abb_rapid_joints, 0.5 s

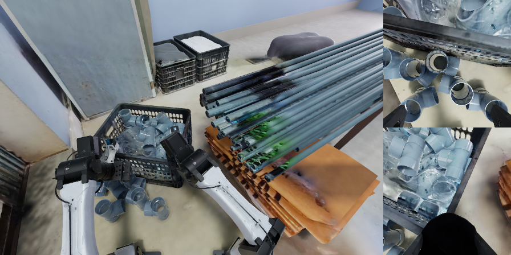R joints 43 89 103 -62 19 21, 327 18 331, 69 20 -70, 26 -97 -2, 54. L joints 14 76 97 -85 6 11, 268 261 303, 45 1 -89, 3 -100 0, 95. Camera -49 -46 888, 68 1 -73, -2 -100 -3
T_ROB_R: MoveAbsJ [42.7,88.9,102.8,-61.8,19.1,20.5], vmax, fine, tool0;
T_ROB_R: g_MoveTo 54.0;
T_ROB_L: MoveAbsJ [14.2,76.2,96.7,-84.6,5.7,11.3], vmax, fine, tool0;
T_ROB_L: g_MoveTo 94.6;

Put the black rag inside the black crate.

T_ROB_R: MoveAbsJ [40.4,123.8,136.7,-62.8,18.4,20.0], vmax, fine, tool0;
T_ROB_R: g_MoveTo 34.5;
T_ROB_L: MoveAbsJ [7.8,68.6,83.5,-80.0,5.7,11.8], vmax, fine, tool0;
